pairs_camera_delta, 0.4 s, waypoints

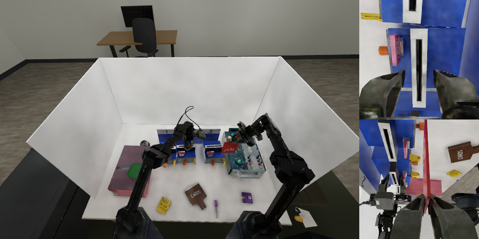R 307 132 878, -61 60 51, 13 71 -69, 3. L 51 187 1049, -1 72 70, -3 -70 72, 45. Camera 1010, -3 -69 -72

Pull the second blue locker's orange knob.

R: position x=+0 y=+0 z=+0 rotation rx=+0.0 ry=+0.0 rz=+0.0 grip=-3 | L: position x=+0 y=+11 z=+10 rotation rx=+1.2 ry=+1.1 rz=-1.2 grip=+1
